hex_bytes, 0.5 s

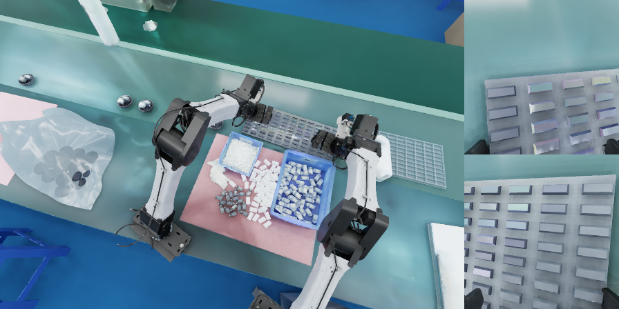R 345 771 386, -12 86 50, 92 28 -27, 95. L 107 771 523, 46 81 37, 85 -27 -46, 95. Camera 798, 0 91 41, 100 0 0

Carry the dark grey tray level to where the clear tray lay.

7FD7E48108008008000147F583080F800800800000
